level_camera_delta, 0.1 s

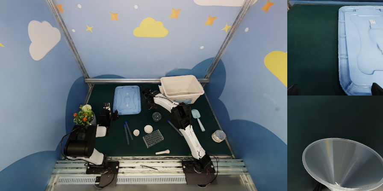R 73 869 591, 4 94 34, 96 6 -27, 34. L -267 814 499, -10 48 87, 99 1 11, 96. Camera 884, 0 77 64, 100 0 0

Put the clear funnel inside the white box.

R500500500500500500494 L500500500
